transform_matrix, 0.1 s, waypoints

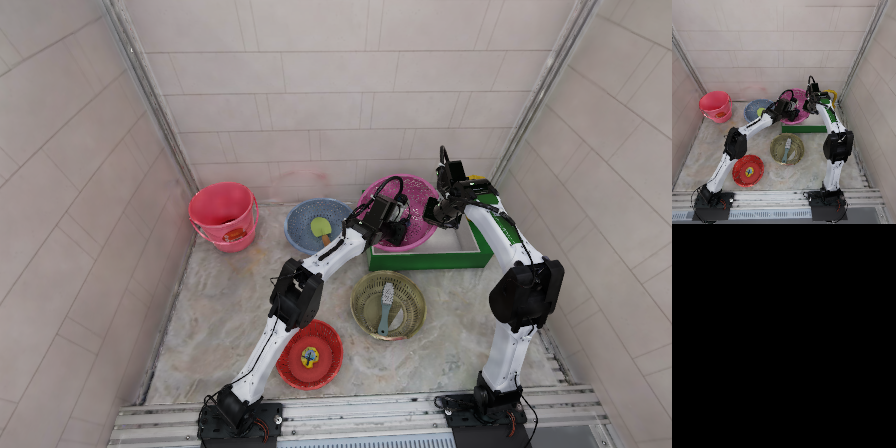R 467 -242 210, 42 4 -90, 33 93 19, 12. L 489 -162 148, 48 -66 -58, 70 68 -20, 26. Camera -126 82 909, 65 -3 -76, -4 -100 1
right matrix: -0.844 0.329 0.424 0.467 0.378 0.925 0.035 -0.242 -0.381 0.190 -0.905 0.210; gripper: 0.012
left matrix: -0.529 0.702 0.477 0.489 0.316 0.685 -0.657 -0.162 -0.787 -0.196 -0.584 0.148; gripper: 0.026

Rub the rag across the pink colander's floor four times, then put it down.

right matrix: -0.811 0.297 0.504 0.463 0.392 0.915 0.092 -0.232 -0.435 0.272 -0.859 0.238; gripper: 0.000
left matrix: -0.526 0.696 0.489 0.487 0.323 0.695 -0.643 -0.157 -0.787 -0.180 -0.590 0.144; gripper: 0.000
